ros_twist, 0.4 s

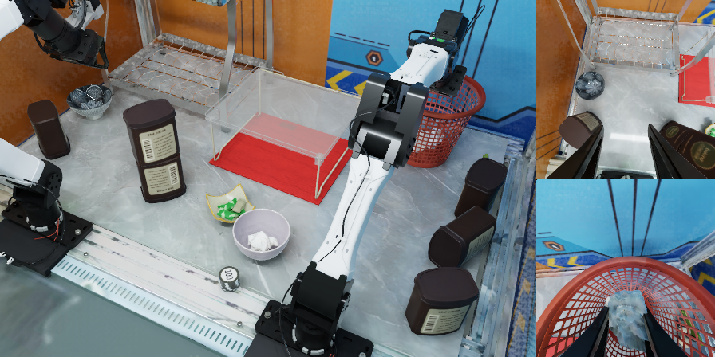R 630 -343 175, 73 -3 -68, -6 -100 -3, 38. L 260 334 252, 58 5 -81, 9 -100 0, 57. Camera -437 -434 807, 66 32 -68, 44 -90 0

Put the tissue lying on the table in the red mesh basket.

right_twist: {linear: {x: 0.001, y: 0.000, z: -0.001}, angular: {x: 0.00, y: 0.00, z: 0.00}}
right_gripper: {position: 0.062}
left_twist: {linear: {x: 0.000, y: 0.000, z: 0.000}, angular: {x: 0.00, y: 0.00, z: 0.00}}
left_gripper: {position: 0.057}
